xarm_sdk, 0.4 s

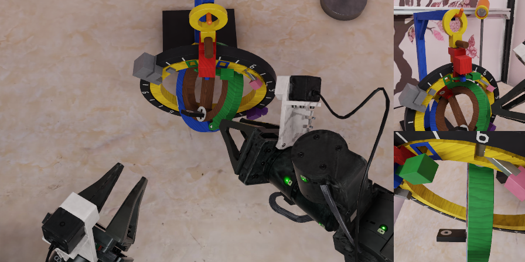R 252 -59 237, 71 58 -40, 26 -74 -62, 36. L 154 81 303, 85 -50 15, -50 -86 -1, 28. Camera -6 -1 845, 39 0 -92, 0 -100 0
right.set_servo_cartesian([251.5, -58.6, 237.3, -122.7, -42.7, -27.4])
right.set_gripper_position(324)
left.set_servo_cartesian([153.9, 81.4, 303.4, -3.0, -81.6, 152.7])
left.set_gripper_position(254)

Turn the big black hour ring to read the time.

right.set_servo_cartesian([234.2, -74.9, 226.4, -127.1, -41.4, -24.6])
right.set_gripper_position(323)
left.set_servo_cartesian([153.9, 81.5, 303.6, -2.8, -81.6, 152.5])
left.set_gripper_position(256)
